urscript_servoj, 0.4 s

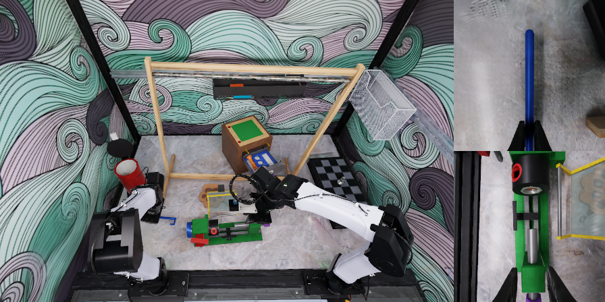R joints 48 89 69 -50 -19 -42, 184 -7 148, -3 46 -89, 100 7 0, 28. L joints 6 85 43 -40 -19 -78, 241 379 39, 9 33 -94, 99 -10 6, 8. Camera -128 68 888, 65 0 -76, -1 -100 0
servoj([0.8379, 1.5459, 1.2048, -0.8771, -0.3364, -0.7380]) # right
rq_move(177) # right
servoj([0.0970, 1.4894, 0.7421, -0.6985, -0.3243, -1.3683]) # left
rq_move(232) # left

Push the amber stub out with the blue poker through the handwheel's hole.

rq_move(178) # right
servoj([0.1377, 1.3587, 0.6548, -0.6447, -0.2562, -1.0430]) # left
rq_move(255) # left
